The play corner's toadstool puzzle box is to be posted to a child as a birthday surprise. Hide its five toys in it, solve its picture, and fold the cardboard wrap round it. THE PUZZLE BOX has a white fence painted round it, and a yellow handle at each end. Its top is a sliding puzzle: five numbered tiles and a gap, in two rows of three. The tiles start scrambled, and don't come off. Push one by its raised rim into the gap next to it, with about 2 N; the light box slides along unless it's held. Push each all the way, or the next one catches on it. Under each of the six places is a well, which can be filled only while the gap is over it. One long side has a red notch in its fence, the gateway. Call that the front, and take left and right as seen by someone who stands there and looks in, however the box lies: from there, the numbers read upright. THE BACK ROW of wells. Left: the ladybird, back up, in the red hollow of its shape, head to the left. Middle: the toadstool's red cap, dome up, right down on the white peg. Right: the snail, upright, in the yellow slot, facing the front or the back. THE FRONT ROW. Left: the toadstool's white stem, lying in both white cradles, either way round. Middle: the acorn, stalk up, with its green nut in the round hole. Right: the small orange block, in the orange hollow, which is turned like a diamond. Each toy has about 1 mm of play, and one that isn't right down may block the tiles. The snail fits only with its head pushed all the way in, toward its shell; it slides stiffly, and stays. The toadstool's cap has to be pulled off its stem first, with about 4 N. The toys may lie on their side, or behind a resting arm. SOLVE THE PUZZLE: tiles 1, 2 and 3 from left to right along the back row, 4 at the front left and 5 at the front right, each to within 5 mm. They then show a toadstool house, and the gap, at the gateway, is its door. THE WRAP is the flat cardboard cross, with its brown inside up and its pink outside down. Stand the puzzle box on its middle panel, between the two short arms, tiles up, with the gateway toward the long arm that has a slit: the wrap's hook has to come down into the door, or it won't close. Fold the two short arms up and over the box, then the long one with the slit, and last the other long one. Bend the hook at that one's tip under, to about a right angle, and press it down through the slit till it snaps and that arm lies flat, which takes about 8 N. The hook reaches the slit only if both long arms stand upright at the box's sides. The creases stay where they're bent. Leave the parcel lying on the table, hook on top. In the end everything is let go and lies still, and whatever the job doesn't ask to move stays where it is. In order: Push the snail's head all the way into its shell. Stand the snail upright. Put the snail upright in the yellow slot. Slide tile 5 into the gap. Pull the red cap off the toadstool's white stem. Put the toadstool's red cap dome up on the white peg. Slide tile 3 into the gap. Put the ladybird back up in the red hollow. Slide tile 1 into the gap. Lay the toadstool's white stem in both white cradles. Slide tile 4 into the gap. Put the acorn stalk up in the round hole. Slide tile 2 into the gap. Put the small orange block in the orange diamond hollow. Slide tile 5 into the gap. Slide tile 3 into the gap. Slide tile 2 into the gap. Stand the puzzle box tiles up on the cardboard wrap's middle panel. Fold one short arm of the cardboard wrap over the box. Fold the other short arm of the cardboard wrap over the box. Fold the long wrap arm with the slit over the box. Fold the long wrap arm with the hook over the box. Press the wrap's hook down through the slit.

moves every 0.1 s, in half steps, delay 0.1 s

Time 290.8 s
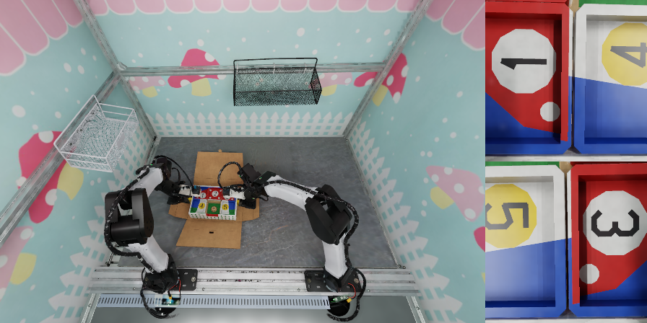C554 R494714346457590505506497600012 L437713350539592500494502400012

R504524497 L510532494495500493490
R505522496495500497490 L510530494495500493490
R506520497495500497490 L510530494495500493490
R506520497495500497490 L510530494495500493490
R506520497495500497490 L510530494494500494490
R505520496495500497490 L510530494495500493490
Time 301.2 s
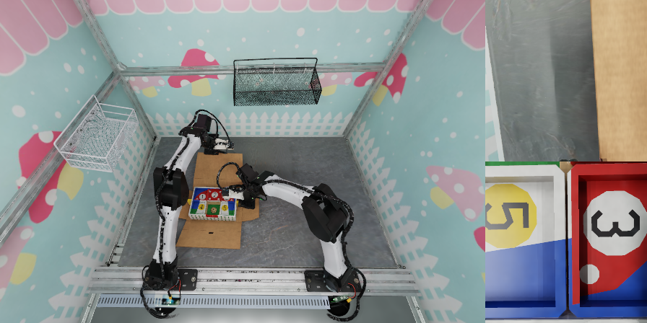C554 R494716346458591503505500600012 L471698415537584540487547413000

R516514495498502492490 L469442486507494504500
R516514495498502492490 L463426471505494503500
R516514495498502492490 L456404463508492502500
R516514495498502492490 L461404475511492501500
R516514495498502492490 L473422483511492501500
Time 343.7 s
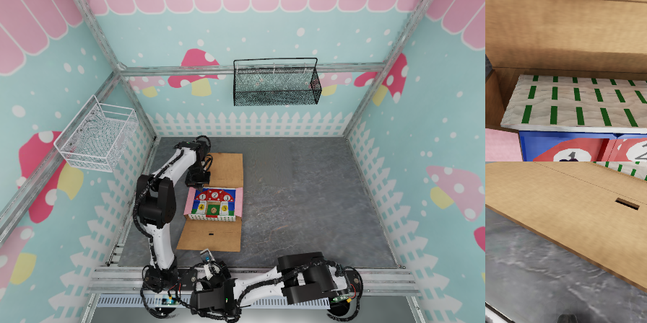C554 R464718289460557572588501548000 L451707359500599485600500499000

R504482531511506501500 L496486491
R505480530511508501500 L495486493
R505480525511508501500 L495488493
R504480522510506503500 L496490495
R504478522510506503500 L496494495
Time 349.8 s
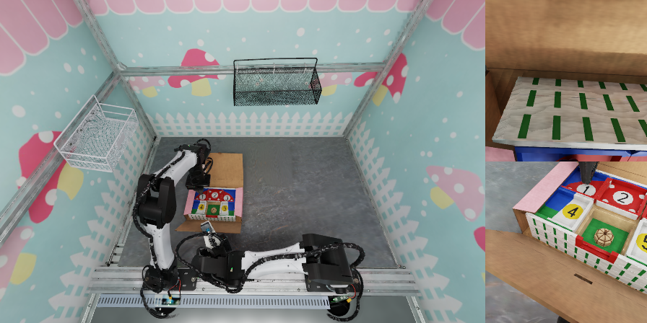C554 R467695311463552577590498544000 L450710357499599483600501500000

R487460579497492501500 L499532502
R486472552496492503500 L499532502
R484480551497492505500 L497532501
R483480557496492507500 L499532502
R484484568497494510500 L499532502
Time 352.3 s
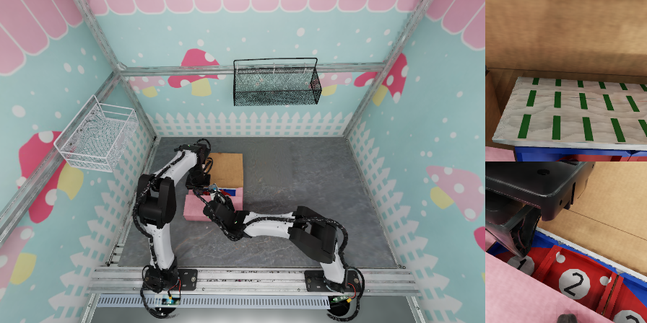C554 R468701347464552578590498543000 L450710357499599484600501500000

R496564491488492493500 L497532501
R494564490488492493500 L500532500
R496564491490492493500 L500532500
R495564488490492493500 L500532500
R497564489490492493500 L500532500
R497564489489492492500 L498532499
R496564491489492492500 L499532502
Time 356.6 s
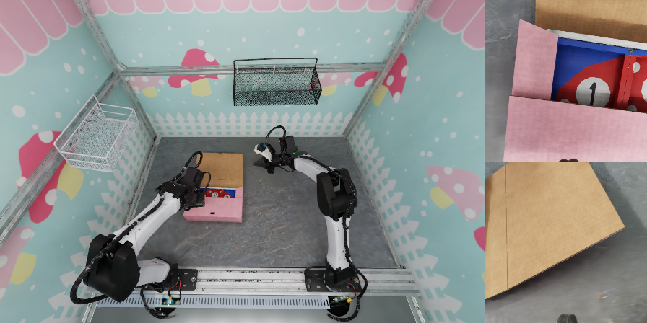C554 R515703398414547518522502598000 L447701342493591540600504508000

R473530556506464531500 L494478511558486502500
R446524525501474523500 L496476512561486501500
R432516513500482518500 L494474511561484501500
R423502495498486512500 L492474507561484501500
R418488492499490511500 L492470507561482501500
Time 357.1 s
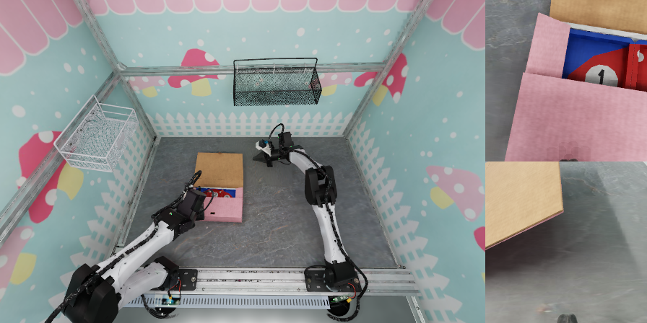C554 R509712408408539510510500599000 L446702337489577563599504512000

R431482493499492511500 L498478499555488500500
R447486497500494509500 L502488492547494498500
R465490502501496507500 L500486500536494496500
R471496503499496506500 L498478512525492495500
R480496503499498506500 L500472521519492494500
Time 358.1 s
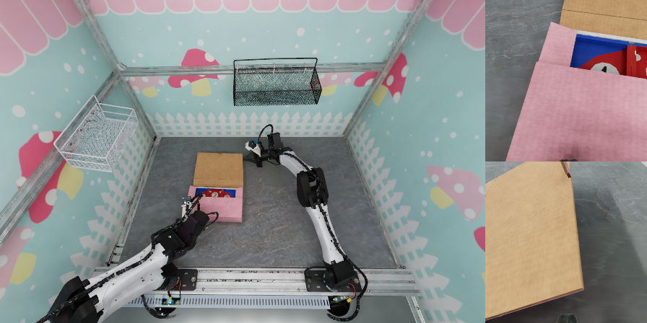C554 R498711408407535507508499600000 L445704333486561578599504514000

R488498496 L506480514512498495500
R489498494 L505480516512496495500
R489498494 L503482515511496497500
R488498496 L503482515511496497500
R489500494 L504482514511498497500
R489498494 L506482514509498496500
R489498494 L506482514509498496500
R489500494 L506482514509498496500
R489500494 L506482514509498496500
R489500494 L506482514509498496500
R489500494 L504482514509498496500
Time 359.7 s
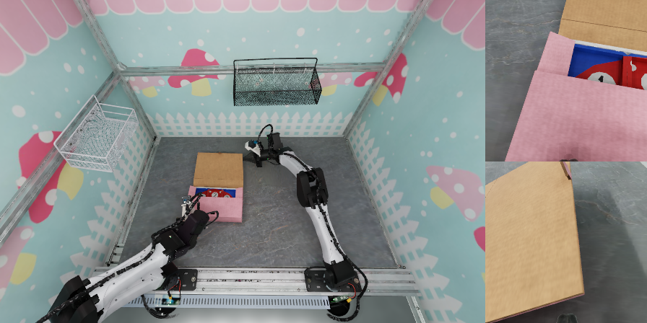C554 R498711407407535507508500600000 L446702334486559580599502516000

R493500496 L502492505
R493500496 L502490505
R493500496 L502490505
R493500496 L502492505
R495498497 L502492505
R496494498 L502490505
R498490499 L503492504
R498490499 L503492504
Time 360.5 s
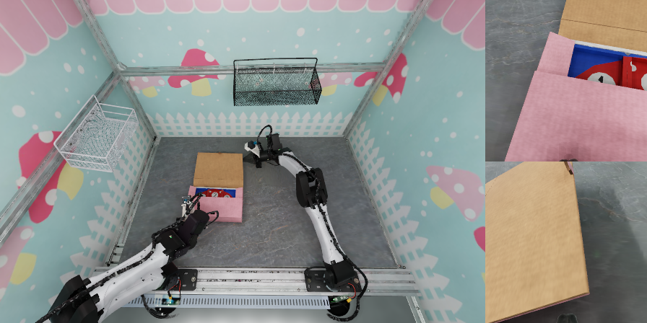C554 R497712407407535507507501600000 L446702334486559580599502516000

R498490499 L501492503
R495490502 L503496506506500497500
R490490502 L506502510507500495500
R486492501 L504514509506500497500
R482494500 L501530503
R482494500 L498530499
R483494502 L496524498499500502500
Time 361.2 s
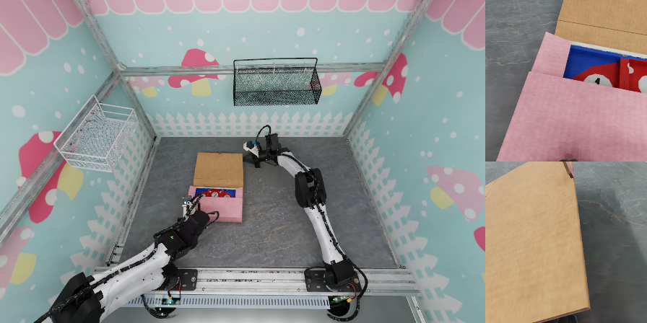C554 R495712407406535506507501600000 L447705335487557581599500516000

R485492503 L496516498
R486492504 L496520495
R491492504502498501500 L493530487490502506500
R493492505 L490538481484504509500
R495494504 L491538479484504509500
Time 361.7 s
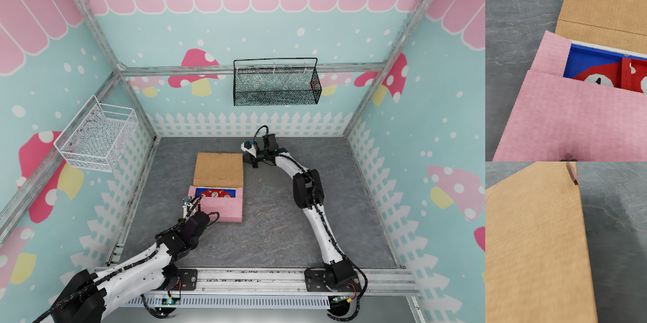C554 R492712408406534505506500600000 L447705336487556582599498516000

L491542475481506510500
L490548472478508511500
L486554470477508513500
L487556468476508512500
L487560466475508514500
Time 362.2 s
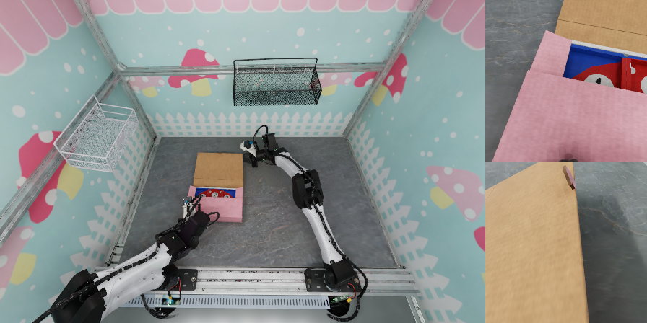C554 R492711408406534505506500600000 L447705336487555582599498516000

L486566463472508514500
L483570459469510515500
L484572458469510515500
L484572458469510515500
L482570457469508515500
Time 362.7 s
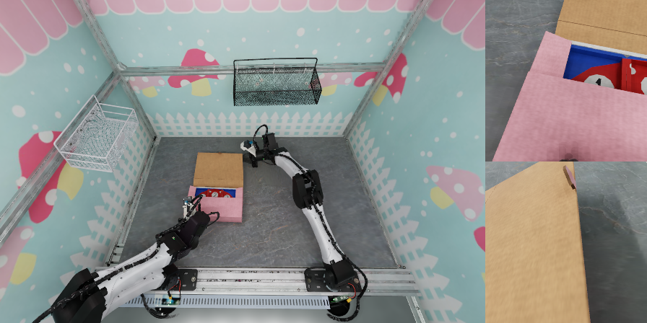C554 R492711407406534505506501600000 L447705336487555582599498517000

L481570458468508517500
L481570458468508517500
L481570458468508517500
L481570456468510517500
L481570456468510517500
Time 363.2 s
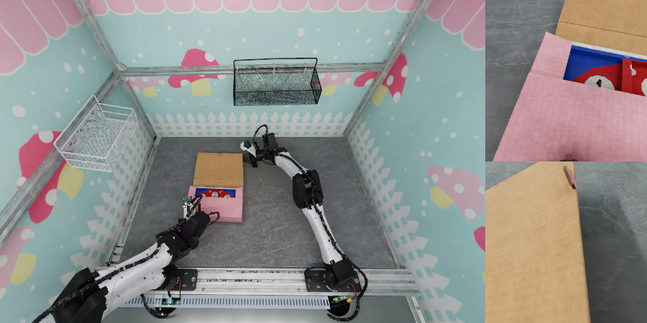C554 R492712407406534505505501600000 L447705336487555583599498517000

L481570456468508517500
R497478494 L482570457468510517500
R494458486 L481570456468508517500
R494432472 L481570456468508517500
R494406460 L481570456468508517500
R496374457507502504500 L481570456468510517500
R492354455513502505500 L481570456466510516500
R490354447514500508500 L481572456466510516500
R488362442514500508500 L481570456468508517500
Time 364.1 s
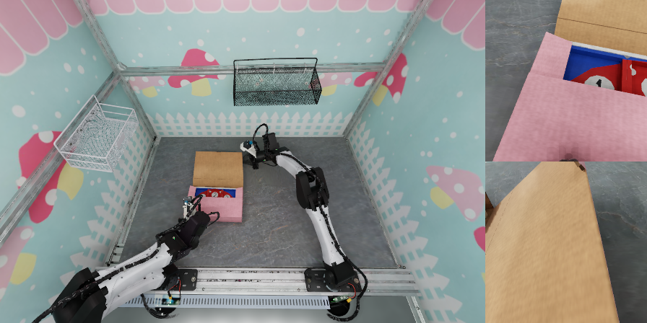C554 R492702398407536503505505600000 L447705336487555583599499517000

R488378433512500507500 L482570457468510517500
R489388428511502506500 L482570457468510517500
R487396423512502507500 L481570456468508517500
R487402418512502507500 L482570457468510517500
R487410414512500507500 L481570456469508515500
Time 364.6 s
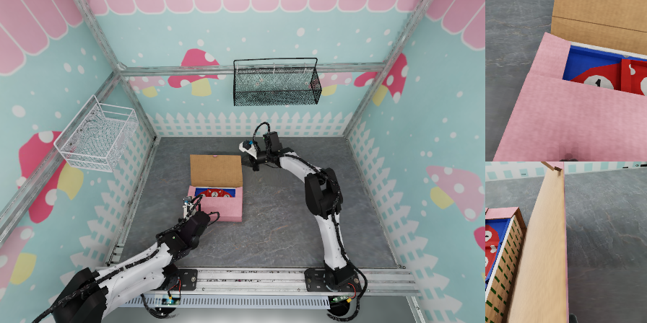C554 R492690385407537504506505600000 L447705336486555583599499517000

R488418412512500507500 L481570456466510516500
R489430410511502508500 L481570456468508517500
R490440408510502507500 L481570456468510517500
R492452409510502507500 L482568457469508515500
R491460411510502507500 L480566460469508515500
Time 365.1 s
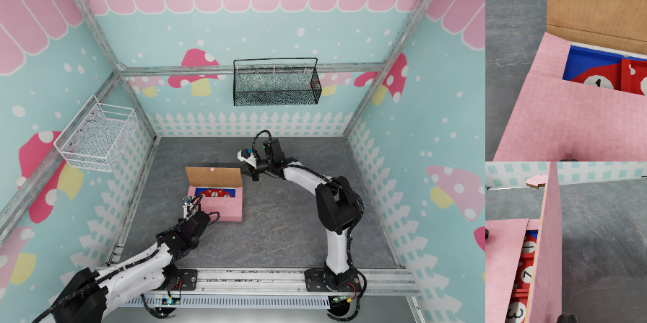C554 R490683367407536504505503600000 L447705336486555583599499517000

R494474418508502506500 L486542472481504510500
R495484425506502506500 L491520486491502504500
R497490437504502505500 L498508492495502502500
R498494444503502506500 L498502499497500501500
R499502447505504507500 L493504492494500503500
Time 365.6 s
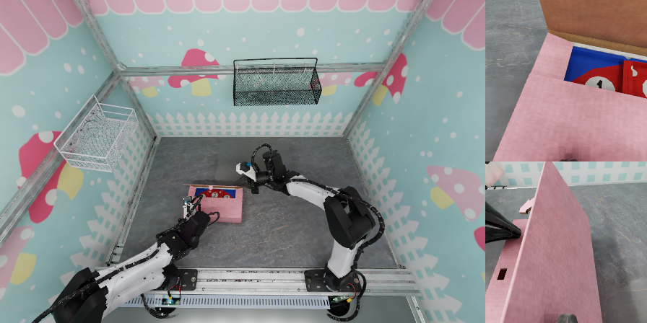C554 R489684354407536504505501600000 L447705336486555583598499517000

R498508444505504507500 L485504485489496508500
R497524442506504506500 L477496458489494508500
R498534440504504505500 L470486434491490509500
R501548446 L489470431496498503500
R506556451500504500500 L505458439501504498500
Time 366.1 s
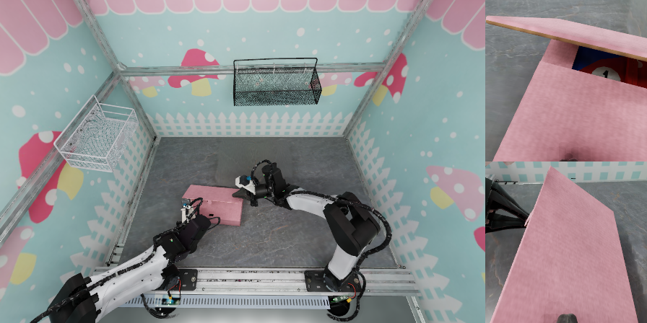C554 R488692342406534503504500600000 L446703329487556582599499517000

R509542466496504498500 L499470463
R511532479493504496500 L486486479
R517508482491504495500 L476498490498492508500
R524494481492502494500 L482498495499494506500
R553492474492502494500 L488496496500494504500
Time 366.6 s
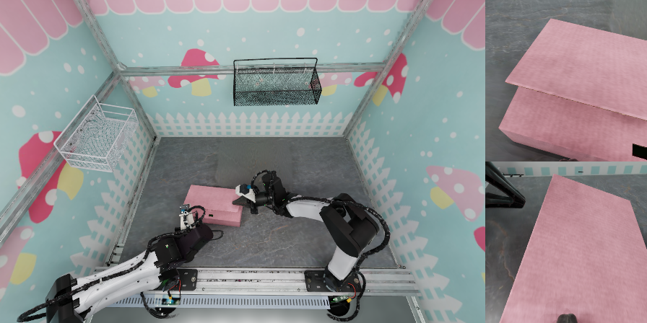C554 R488696339406535503503500600000 L448699325489556582599497515000

R580488470495504493500 L489494499
R584488470 L490494497
R586486475 L492494498
R577488475501500498500 L494492499
R571494472 L494492499
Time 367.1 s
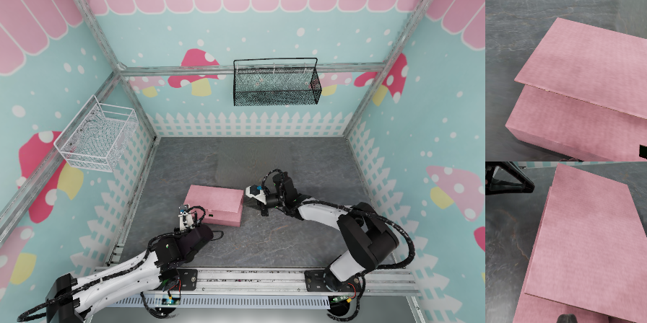C554 R501693335408538505506502600000 L447700325488556582599497516000

R560494473498500499500 L496492500
R551494477500502500500 L496492500
R544494481 L496492500
R537492486502502501500 L496492500
R533492488 L496492500
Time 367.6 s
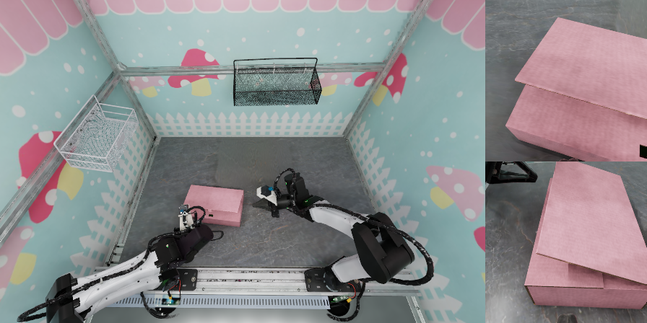C554 R510692335408539507508501600000 L447699325488556582599497517000

R530494486501502503500 L496494500
R530496486 L496498498
R528496486501504503500
R528494486
R524494485
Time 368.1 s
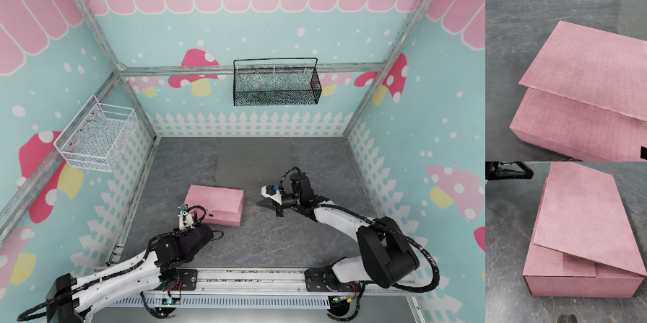C554 R514691335408538509510501599000 L446699325487556582599498517000

R518496487
R512500486
R510500485
R509500487
R509500487
R509500487
R509500487
R509500487
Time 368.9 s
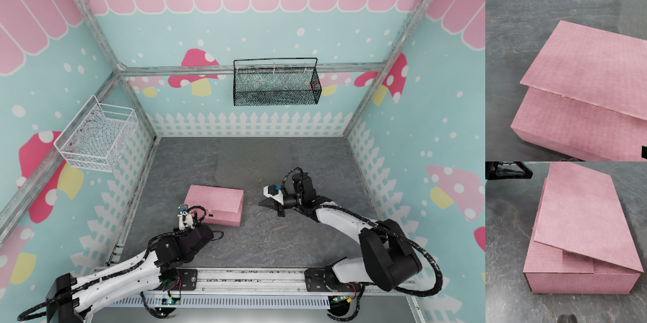C554 R515690334408538509510500599000 L446699325486556582599499517000

R508498489
R506498494
R504498497
hold
hold
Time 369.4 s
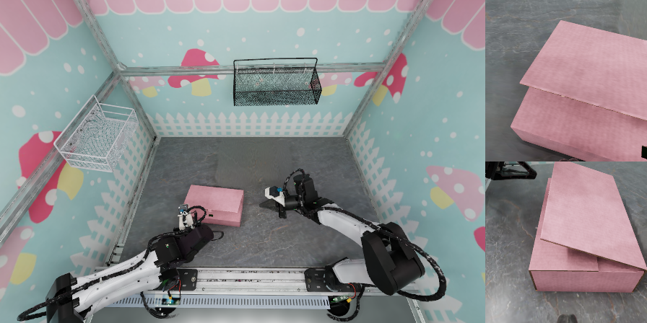C554 R516690333408537509510501599000 L446699325486556582599499517000

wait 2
L512492477455508499500
L526482455412516499500
L551458464386514489500
L565460467375516483500
L574486485379514481500
L578500499385512477500
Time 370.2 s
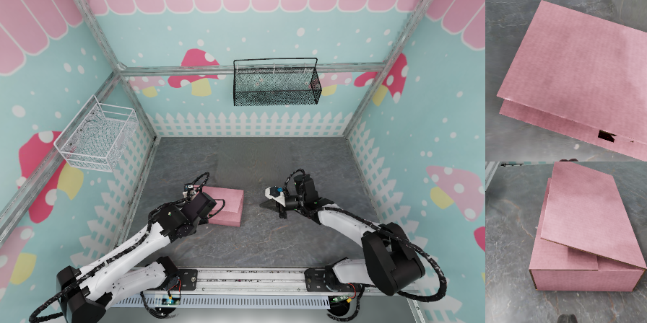C554 R516690333408537510510501599000 L456686329490590543598502517000

L565512505408508478500
L555512511429506480500
L536522496454504484500
L522526493470504488500
L508528481480502491500
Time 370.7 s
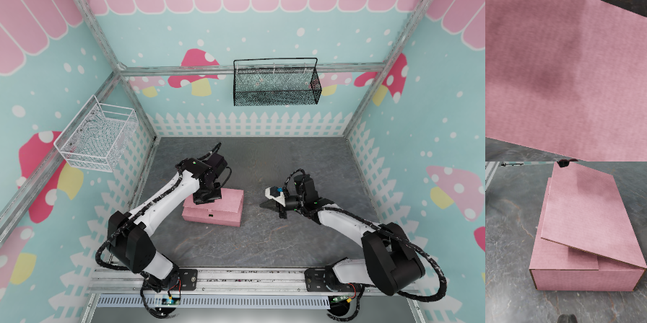C554 R516690333408537509510501599000 L466689337497600507599501516000

L501526480485500494500
L501520480487500495500
L500520479486500497500
L500518479487500495500
L500518479487500495500
L500518479488500496500
L499518481488500496500
L499518481488500496500
L499518481488500496500
L499516481488500496500
L499516481488500496500
L499516481488500496500
L499518481488500496500
L499518481488500496500
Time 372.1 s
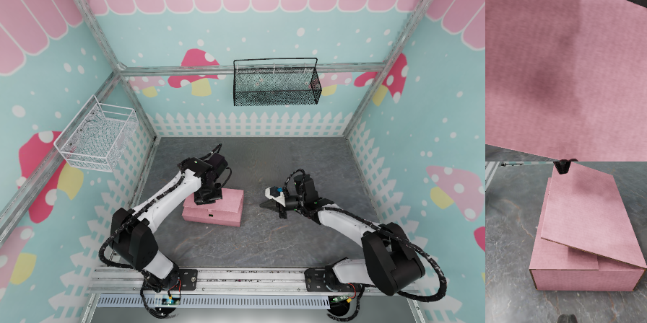C554 R516690333408537509510501599000 L466690337498600505599502516000

L500514484490500497500
L500510487490500497500
L499510488492500498500
L499510488492500498500
L499510488492500498500
L499510488493500496500
L499510488493500496500
L499510488492500498500
L500508491494502499500
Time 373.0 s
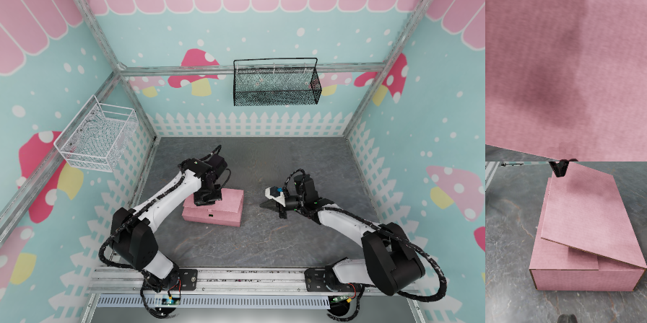C554 R516690333408537509510501599000 L466691336498600503599501516000

L500506491495502497500
L500506491
L500506491
L499506493
L499506493
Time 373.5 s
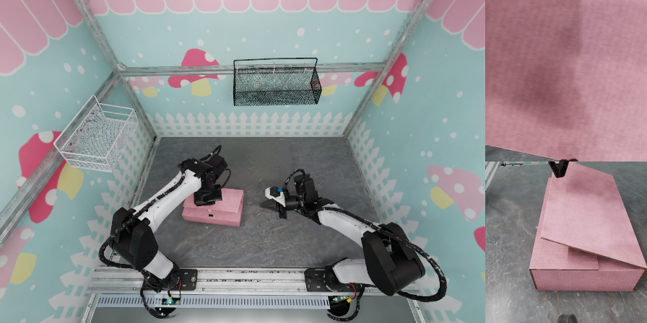C554 R516690333408537509510501599000 L466691335499600503599501515000

L499506493
L499506493
L499506493
L498504495
L498504495
L500504496
L500504496
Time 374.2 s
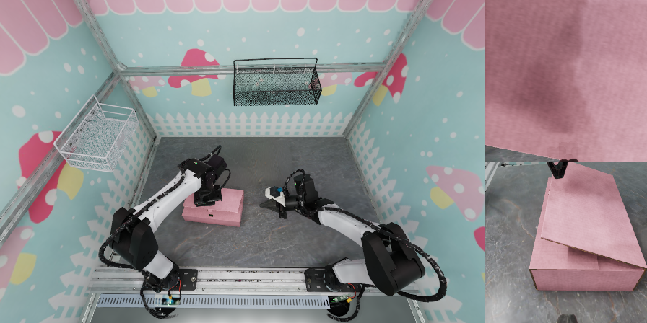C554 R516690333408537509510501599000 L466692335499600502599501515000

L500504496
L504518502501500498500
L507532508504500497500
L507544508
L506546510
L505542507502500496500
L504540505
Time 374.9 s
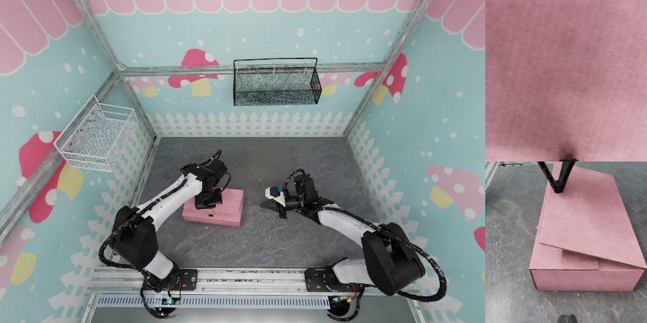C554 R516690333408537509510501599000 L466699335499600501599501515000

L504532505500500500500
L503530504
L501526503499500502500
L498524499497500501500
L499522497496500503500
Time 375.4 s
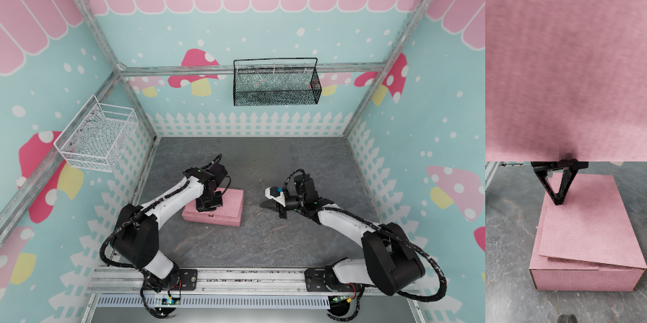C554 R516690333408537509510501599000 L466703334499600501599501515000

L498522495495500502500
L497522494494500503500
L497522494494500503500
L495524493494500503500
L494526490493500505500
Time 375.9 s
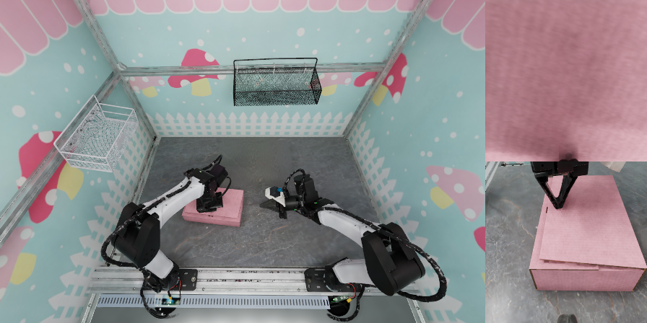C554 R516690333408537509510501599000 L466705334499600500599501515000

L492528489493500505500
L493532487490500506500
L491532486490500506500
L493526487490498506500
L491530486490500506500
L491532484489500508500
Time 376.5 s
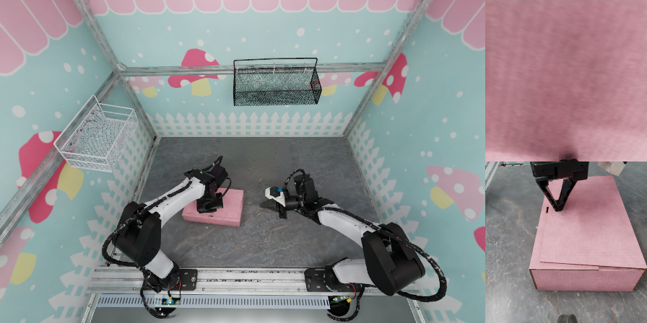C554 R516690333408537509510501599000 L466706334499600500599501515000

L489534483487500507500
L488538480486498509500
L488538480486500509500
L488538480486500509500
L488538480486500509500
L488538480486498509500
L488538480486500509500
L488538480486500509500
L488538480486500509500
L490538481487500507500
L488538480486500509500
L488538480486500509500
R500500500500500500540 L491524486490500506540
R500500500500500500540 L496512491494500503540
R500500500500500500534 L501506494496500500536
R500500500500500500511 L516498500499502493511
R500500500500500500505 L517476498499502493506
L514454496
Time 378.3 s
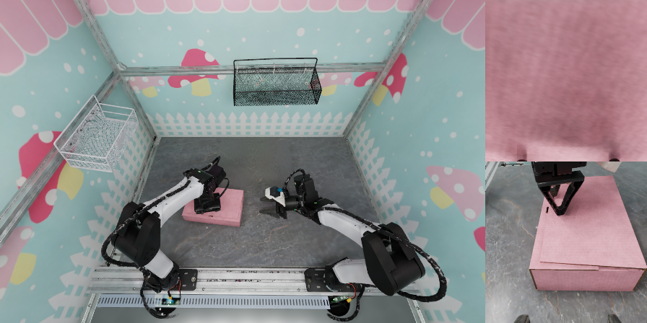C554 R516690333408537509510501599049 L463706334496600498598504517050

L506426489508502493500
L501412485517502489500
L496412478521502486500
L495422479518502487500
L498440483515502490500
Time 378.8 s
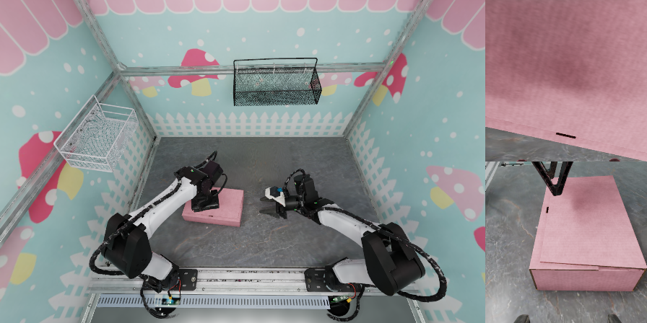C554 R516690333408537509510501599049 L463693332502600507599496517050

L499454488511502492500
L502456492511502492500
L501456494514502491500
L503458495514502491500
L504458497514502491500
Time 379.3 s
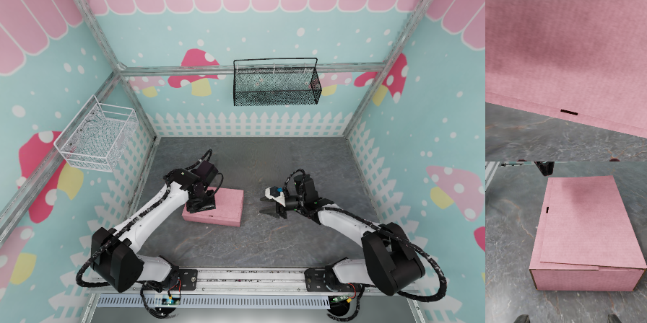C554 R516690333408537509510501599049 L462688330505599512598493516050

L504462497511502492500
L504462497511502492500
L505464498510502494500
L504468500510502494500
L506472501510502494500
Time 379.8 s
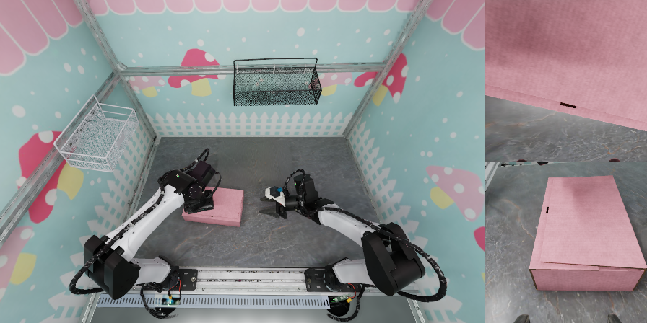C554 R516690333408537509510501599049 L461686329507599514598491516050

L508474502507502495500
L506476501507502495500
L508476502507502495500
L507476504507502495500
L507476504507502495500
L507476504507502495500
L507476504507502495500
L507476504507502495500
L508478502507502495500
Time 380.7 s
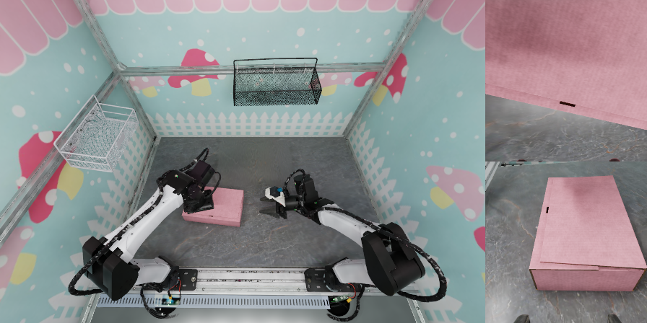C554 R516690333408537509510501599049 L461684330508599515598490516050

L504486500505502498500
L503494499
hold
hold
hold
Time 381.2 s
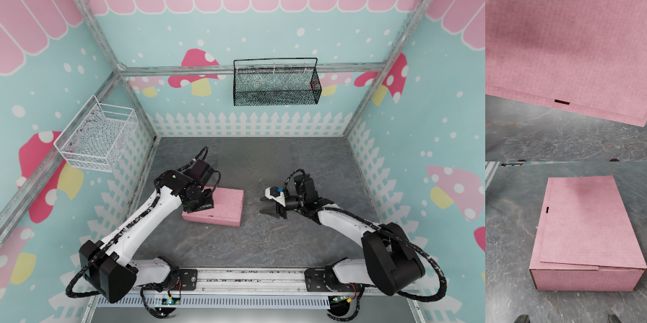C554 R516690333408537509510501599049 L462683329509598517598489515050

hold
hold
hold
hold
hold
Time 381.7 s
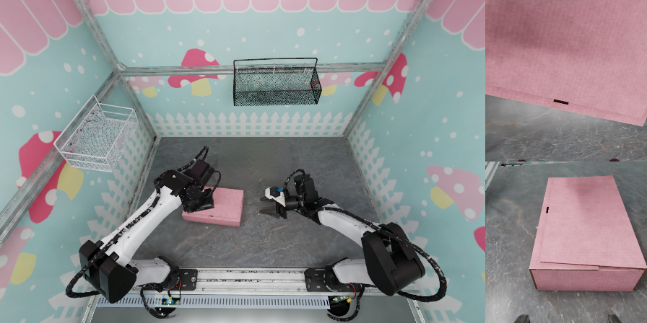C554 R516690333408537509510501599049 L462682329509598517598488515050

hold
hold
hold
hold
hold
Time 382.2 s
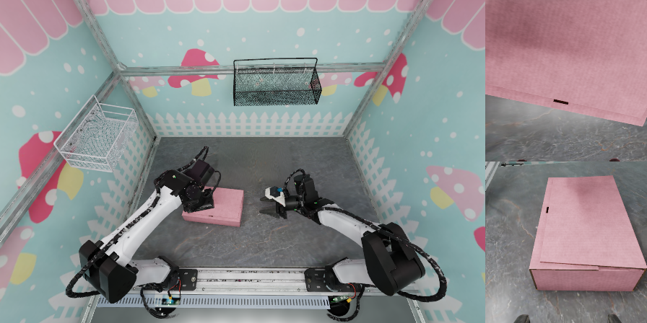C554 R516690333408537509510501599049 L462682329509598517598488515050

done
